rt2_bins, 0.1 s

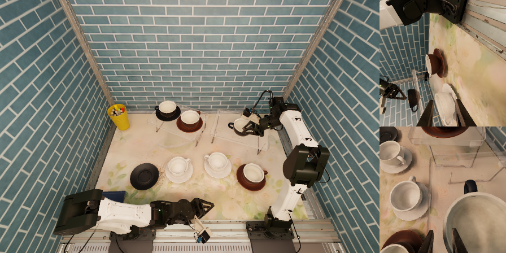R 414 -233 215, 21 66 -72, 94 -35 -4, 26. L 69 -32 123, 28 -87 -41, -12 39 -91, 27. Camera -132 57 892, 65 -1 -76, -1 -100 0

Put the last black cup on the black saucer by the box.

0 129 128 128 128 128 128 187 128 128 128 128 128 128 181
